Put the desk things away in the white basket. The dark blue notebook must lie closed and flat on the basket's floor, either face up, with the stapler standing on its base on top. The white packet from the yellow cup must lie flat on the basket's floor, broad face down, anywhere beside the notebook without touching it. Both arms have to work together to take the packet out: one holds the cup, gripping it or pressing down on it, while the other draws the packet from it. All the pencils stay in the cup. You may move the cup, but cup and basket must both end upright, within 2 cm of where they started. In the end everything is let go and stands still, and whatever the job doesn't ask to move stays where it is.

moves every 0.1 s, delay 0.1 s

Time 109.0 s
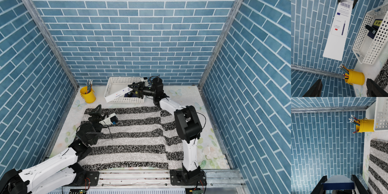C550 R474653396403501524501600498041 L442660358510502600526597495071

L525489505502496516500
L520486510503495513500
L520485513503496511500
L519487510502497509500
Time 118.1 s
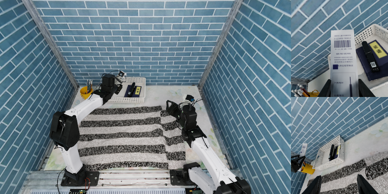C550 R541657369475526593577564502060 L450663421507545589586542472042

R508506496499503496500 L490537526482490480490
R506506496499502497500 L491541526483491481490
R505503497 L493536518485493485490
R505503497 L494538517486494487490
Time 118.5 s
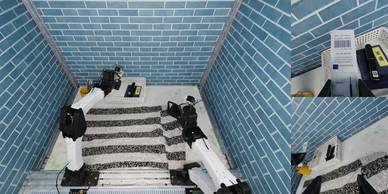C550 R542658368477527594578563501060 L446671431506553585594525478042

R504502497 L494538518486494487490
R502501498 L494536519488494488490
R501500499 L493543517487494490490
L493548515485494491490
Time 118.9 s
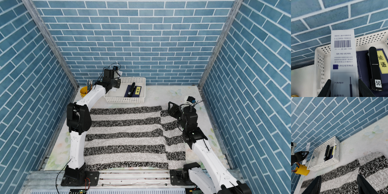C550 R543659368478527594579562500060 L444679438507559581598511483042

L495542511487496493490
L497546508486497495490
L496550504485497496490
L498540502488498497490
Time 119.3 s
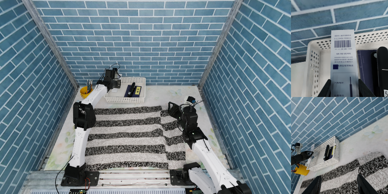C550 R543659368478527594579562500060 L443689445508564576599503488042

L498545498487499499490
L498547495486500500490
L499536496489500501490
L498538494489501501490
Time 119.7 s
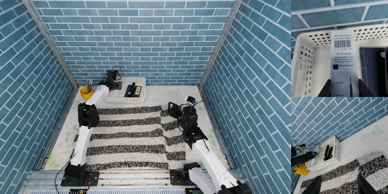C550 R543659368478527594579562500060 L443699447508569572599500489042

L497537493489501502490
L498532494491501501490
L497532494491501501490
L497531492491501501490
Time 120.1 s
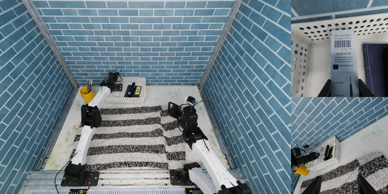C550 R543659368478527594579562500060 L444706447508573568599500489042

L497527494492501501490
L497525493493500501490
L497523493494500501490
L497523491493501501490
